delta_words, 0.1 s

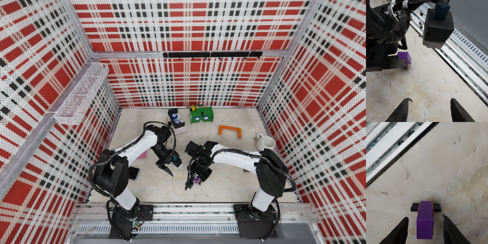R 75 810 273, -17 97 -19, -78 -1 63, 42. L -41 733 287, 53 71 -46, -65 -1 -76, 55. Camera 885, 0 77 63, 100 0 0

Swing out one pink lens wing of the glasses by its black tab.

R down 2 near 1 cw 1 close 1 L tipaway 0 close 1
